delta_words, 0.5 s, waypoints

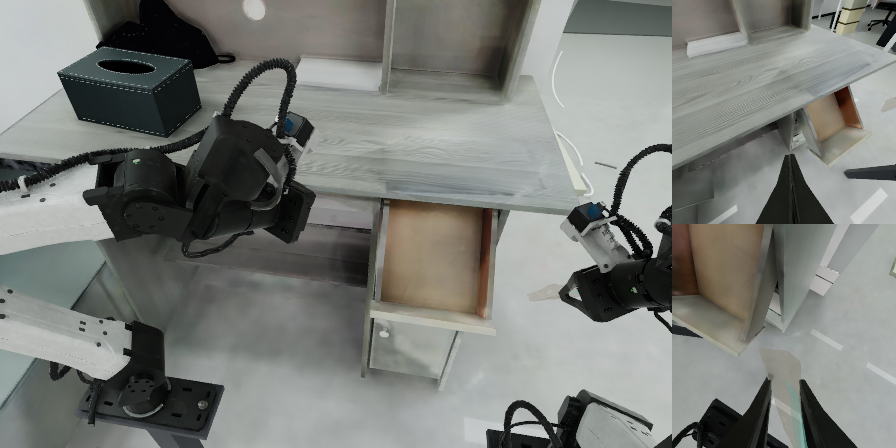R 351 511 386, -19 83 52, 93 -2 37, 28. L -40 396 461, 53 49 69, 79 1 -61, 0. Camera 793, 0 70 72, 100 0 0

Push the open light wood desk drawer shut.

R left 6 up 6 near 2 tipaway 1 ccw 1 tipleft 1 close 5
